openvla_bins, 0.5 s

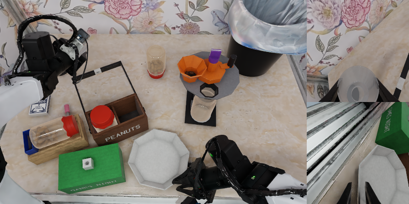R 73 236 619, -76 36 54, -47 -88 -7, 23. L -256 -178 731, 19 -54 82, 71 65 26, 50. Camera 710, -2 -51 -86

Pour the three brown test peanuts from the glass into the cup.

128 128 128 128 128 128 64 80 128 163 120 159 92 125
